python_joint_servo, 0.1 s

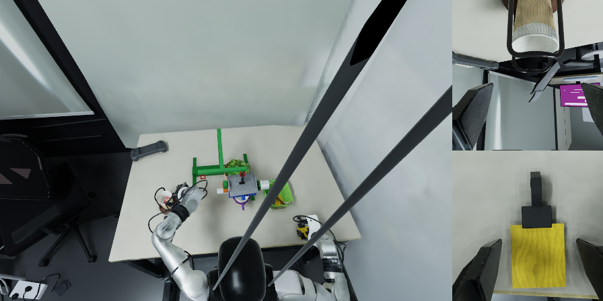R joints 10 -60 -22 -8 49 60 18, 225 -337 24, 55 4 -83, 7 -100 0, 67. L joints -101 58 -100 13 31 18 -84, 375 268 163, 34 68 -65, -89 45 0, 82. Camera -59 41 1023, 62 -3 -78, -6 -100 -1
right.servo_j([0.176, -1.050, -0.382, -0.141, 0.860, 1.039, 0.308])
right.gripper.move(0.067)
left.servo_j([-1.760, 1.005, -1.751, 0.219, 0.546, 0.319, -1.459])
left.gripper.move(0.082)

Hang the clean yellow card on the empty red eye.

right.servo_j([0.130, -1.042, -0.318, -0.088, 0.827, 0.999, 0.320])
right.gripper.move(0.068)
